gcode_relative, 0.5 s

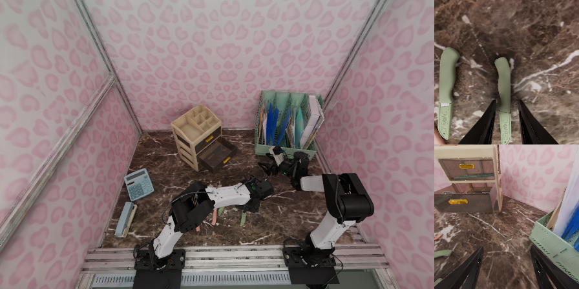R 414 -179 118, 65 71 -27, 73 -68 -2, 75. L 216 -73 20, 23 -6 -97, -30 -95 -1, 37. Camera -119 63 884, 64 0 -77, -1 -100 -1

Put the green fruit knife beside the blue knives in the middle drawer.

T1 G91 G1 X0.0 Y0.0 Z0.0 A0.0 B0.0 C0.0 S75.7
T2 G91 G1 X0.4 Y0.2 Z1.8 A-0.2 B-0.1 C0.0 S38.4
